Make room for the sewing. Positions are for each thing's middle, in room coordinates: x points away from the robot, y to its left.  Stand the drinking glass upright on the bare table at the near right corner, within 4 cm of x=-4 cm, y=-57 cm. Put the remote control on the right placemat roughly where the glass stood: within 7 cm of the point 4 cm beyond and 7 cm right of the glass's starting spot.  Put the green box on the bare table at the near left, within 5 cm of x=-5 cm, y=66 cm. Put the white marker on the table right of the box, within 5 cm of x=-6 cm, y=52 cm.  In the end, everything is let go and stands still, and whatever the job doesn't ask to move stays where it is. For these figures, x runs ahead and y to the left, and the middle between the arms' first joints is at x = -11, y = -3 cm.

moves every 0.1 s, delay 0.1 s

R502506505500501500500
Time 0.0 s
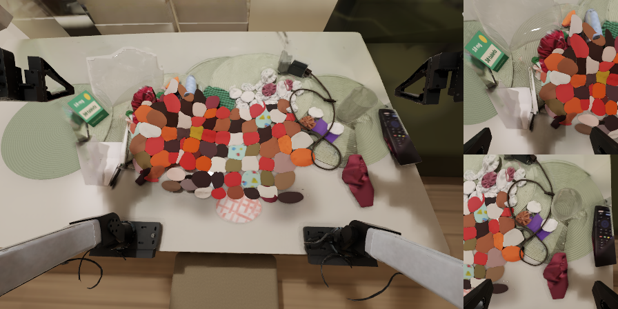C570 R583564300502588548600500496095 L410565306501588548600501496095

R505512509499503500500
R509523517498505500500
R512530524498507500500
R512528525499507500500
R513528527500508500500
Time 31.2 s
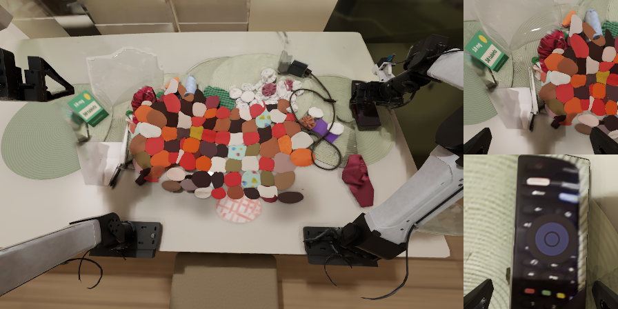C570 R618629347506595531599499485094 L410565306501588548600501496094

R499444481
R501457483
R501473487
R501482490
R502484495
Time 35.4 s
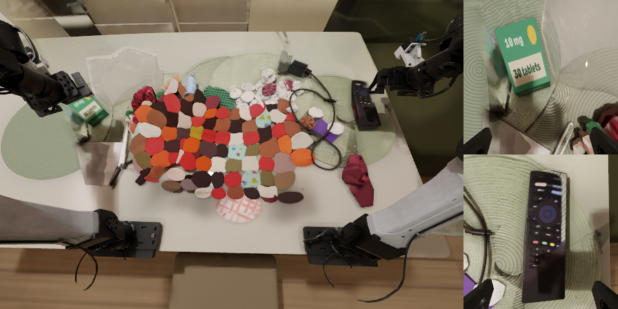C570 R618613341506594533599498486094 L378611334476590537583499556094

L474513517503486503500
L474512519503487503500
L475513517503488502500
L477511512502489502500
L482505509502491502500
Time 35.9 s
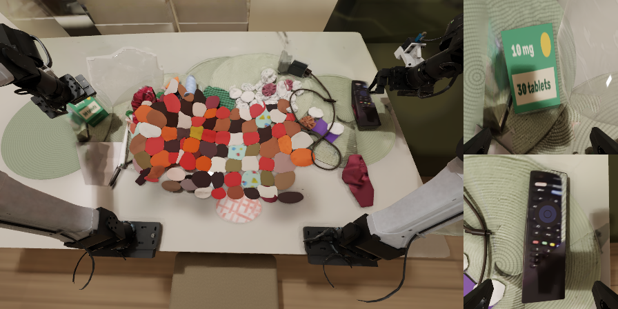C570 R618613341506594533599498486094 L372617340472590534576499565094

L484503508502492502500
L486503507502493502500
L486505507501493502500
L485506506501494502500
L485506506500494502500
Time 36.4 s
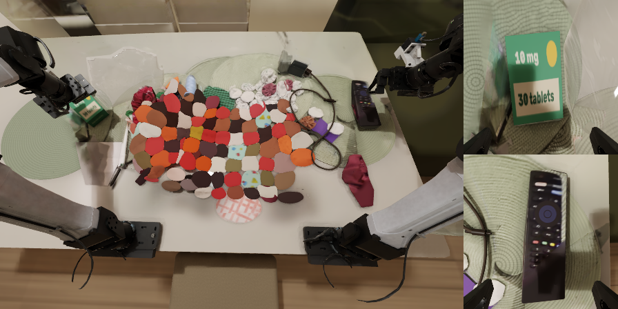C570 R618613341506594533599498486094 L369620342470589534572498569094

L485505506501494502500
L487503505501494502500
L489502503500495502500
L490500502500496502500
L491500502500497502500
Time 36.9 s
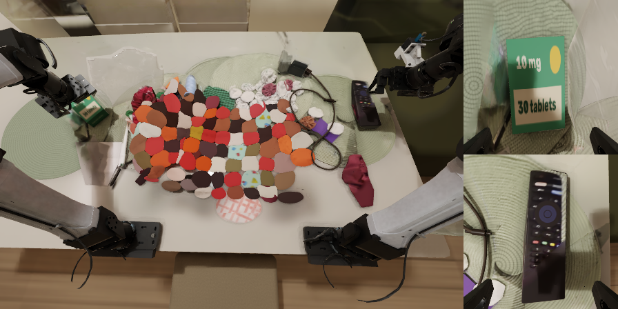C570 R618613341506594533599498486094 L367621344469589533570498571094

L492501500500497502500
L492501500500497502500
L493501500500497502500
L495500501
L497499501
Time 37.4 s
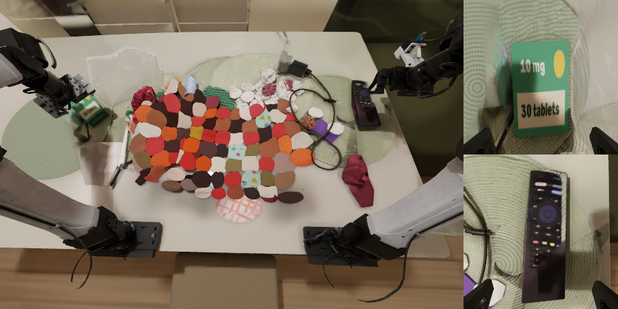C570 R618613341506594533599498486094 L366621344467589532568499573094

hold
hold
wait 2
L498507502
L496514504
L492525507
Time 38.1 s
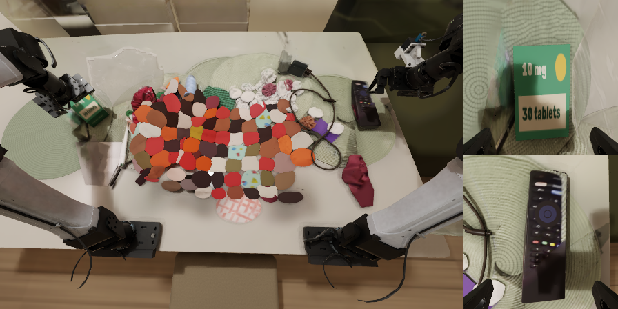C570 R618613341506594533599498486094 L365622344466588533568499574094

L489533509
L490531509
L492525508
L495516508
L496510508
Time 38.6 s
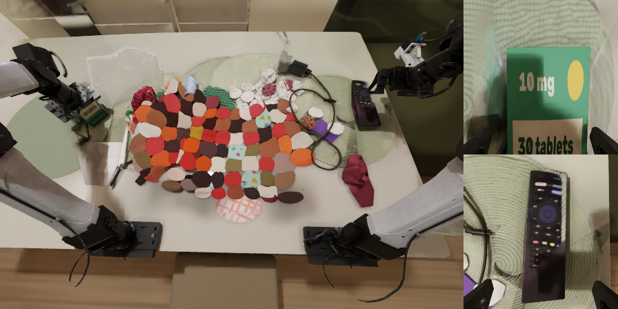C570 R618613341506594533599498486094 L361633347465589531566500575094

L497509506
L498508505
L499506504
L500505504
L501503503
